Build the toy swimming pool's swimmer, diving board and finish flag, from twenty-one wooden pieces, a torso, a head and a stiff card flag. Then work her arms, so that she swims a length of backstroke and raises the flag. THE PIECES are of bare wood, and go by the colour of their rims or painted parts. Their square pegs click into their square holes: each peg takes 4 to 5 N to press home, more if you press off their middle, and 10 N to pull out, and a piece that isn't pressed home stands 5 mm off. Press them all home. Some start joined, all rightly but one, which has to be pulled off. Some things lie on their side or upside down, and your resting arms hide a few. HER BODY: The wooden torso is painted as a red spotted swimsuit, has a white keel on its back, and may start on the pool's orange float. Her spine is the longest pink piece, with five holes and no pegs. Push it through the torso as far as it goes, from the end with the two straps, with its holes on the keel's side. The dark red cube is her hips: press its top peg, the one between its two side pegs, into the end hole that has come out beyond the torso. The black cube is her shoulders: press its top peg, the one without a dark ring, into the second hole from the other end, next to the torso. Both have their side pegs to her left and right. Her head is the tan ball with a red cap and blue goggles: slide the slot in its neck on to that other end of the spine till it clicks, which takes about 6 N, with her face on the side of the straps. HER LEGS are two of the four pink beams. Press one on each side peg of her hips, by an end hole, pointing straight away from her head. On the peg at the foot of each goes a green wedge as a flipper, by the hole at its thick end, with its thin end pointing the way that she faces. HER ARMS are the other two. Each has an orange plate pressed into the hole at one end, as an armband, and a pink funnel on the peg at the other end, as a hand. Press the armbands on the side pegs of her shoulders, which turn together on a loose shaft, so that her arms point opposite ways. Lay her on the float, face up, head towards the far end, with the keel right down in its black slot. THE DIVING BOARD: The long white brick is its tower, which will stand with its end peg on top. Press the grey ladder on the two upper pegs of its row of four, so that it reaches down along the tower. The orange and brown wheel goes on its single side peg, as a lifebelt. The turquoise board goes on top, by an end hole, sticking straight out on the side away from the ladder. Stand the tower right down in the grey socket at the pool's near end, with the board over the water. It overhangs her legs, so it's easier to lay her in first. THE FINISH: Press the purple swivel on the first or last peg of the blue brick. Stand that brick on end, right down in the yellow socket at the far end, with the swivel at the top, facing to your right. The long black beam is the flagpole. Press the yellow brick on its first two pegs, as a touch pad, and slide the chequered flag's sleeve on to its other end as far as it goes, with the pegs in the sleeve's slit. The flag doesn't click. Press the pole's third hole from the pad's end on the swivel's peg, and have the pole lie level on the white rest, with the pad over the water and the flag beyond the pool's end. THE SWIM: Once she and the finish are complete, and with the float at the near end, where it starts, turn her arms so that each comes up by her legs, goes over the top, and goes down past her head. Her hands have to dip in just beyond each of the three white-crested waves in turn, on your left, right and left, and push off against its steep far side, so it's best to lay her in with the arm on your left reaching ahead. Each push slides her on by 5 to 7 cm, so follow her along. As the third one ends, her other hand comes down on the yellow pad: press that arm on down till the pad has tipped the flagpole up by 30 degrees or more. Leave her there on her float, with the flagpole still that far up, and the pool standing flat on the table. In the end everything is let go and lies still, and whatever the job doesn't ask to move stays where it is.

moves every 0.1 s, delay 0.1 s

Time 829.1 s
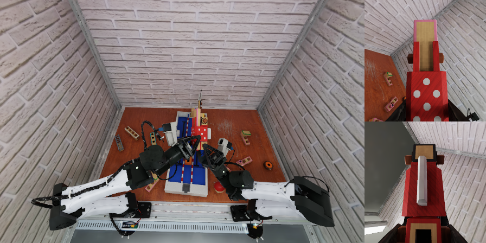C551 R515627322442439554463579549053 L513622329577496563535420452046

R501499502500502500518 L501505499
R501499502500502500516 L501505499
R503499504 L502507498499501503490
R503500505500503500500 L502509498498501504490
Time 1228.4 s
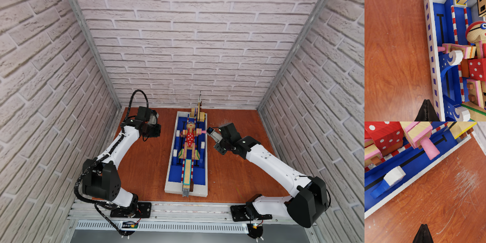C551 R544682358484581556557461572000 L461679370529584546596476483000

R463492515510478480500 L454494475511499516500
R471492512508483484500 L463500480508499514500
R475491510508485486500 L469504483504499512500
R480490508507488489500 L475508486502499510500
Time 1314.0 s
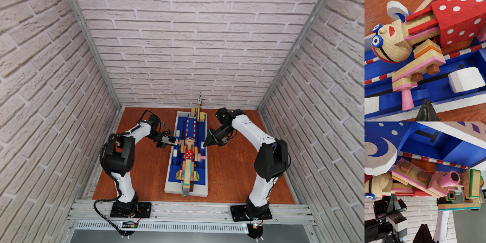C551 R526680349433570476530496405000 L487701362573568494471524408000

R501498498
R501497498
R501497498
R500497498
R500497497
R500497498
R501497498
R501494494505500500500 L499491498497493499500
R501491491510501500500 L499482496493485499500
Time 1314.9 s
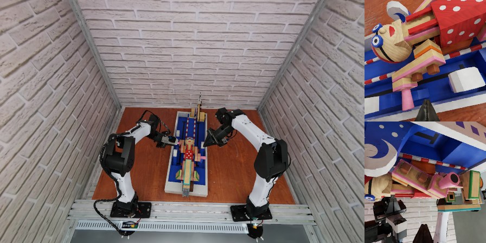C551 R526681349434571476530496405000 L487701362573568495471523407000

R501489487518503500500 L498474493490475499500
R500487487524504501500 L497470493487468498500
R500490490528505501500 L497473494485464498500
R499495495529506501500 L496479497483462499500
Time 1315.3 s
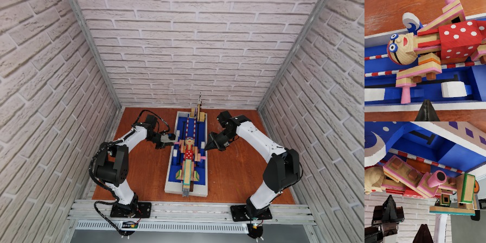C551 R527678340434574488530511405000 L486690357575566506495514401000

R498501500530507501500 L495484499482460499500
R498504502531507502500 L494487501482459500500
R497505503532508502500 L493488502483458500500
R497505504533508503500 L492489503484457500500
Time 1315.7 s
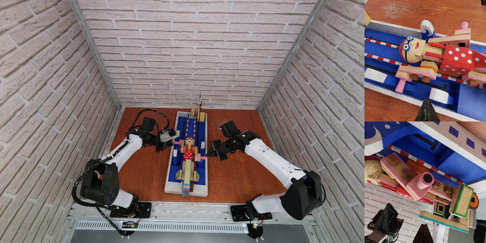C551 R528682334436576509528534410000 L486683353571568520530498404000

R496505506533508503500 L491491503484456500500
R497506508533509504500 L489493504484456499500
R496505510531509504500 L488495505484455499500
R496503510529509505500 L487497504484455500500
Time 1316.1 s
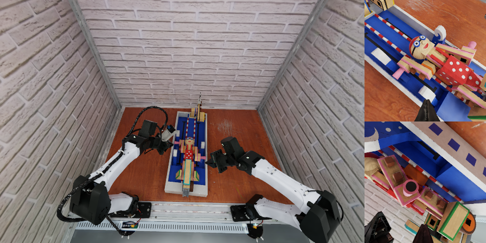C551 R528690328437572529527555421000 L486678351562571533561483423000

R496499513526509506500 L487500502484455500500
R496497513524508506500 L485501501484454500500
R496495514521507506500 L484499502485454500500
R496494513519506506500 L484497504487455500500
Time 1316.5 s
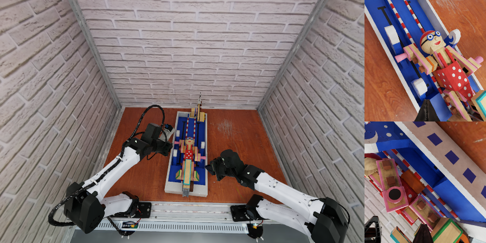C551 R528695327439566543525568431000 L485679347548579539584472454000

R496493512516506506500 L485496506490459500500
R496492510515505506500 L485497506492463501500
R496490510513505506500 L485500506494469501500
R497490509512505506500 L487502507495473502500
